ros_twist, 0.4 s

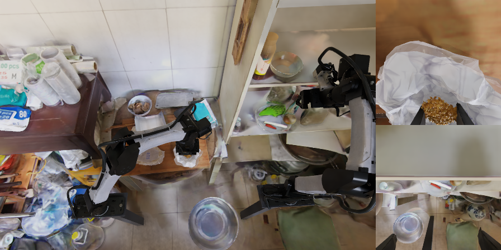R 279 -447 321, 48 -1 -88, 0 -100 1, 92. L 209 20 49, -1 1 -100, -3 -100 -1, 31. Camera -150 22 933, 50 -1 -87, -5 -100 -2

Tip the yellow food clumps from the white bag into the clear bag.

right_twist: {linear: {x: 0.000, y: 0.000, z: 0.000}, angular: {x: 0.00, y: 0.00, z: 0.00}}
right_gripper: {position: 0.092}
left_twist: {linear: {x: 0.003, y: -0.010, z: 0.017}, angular: {x: -0.01, y: 0.01, z: 0.00}}
left_gripper: {position: 0.030}
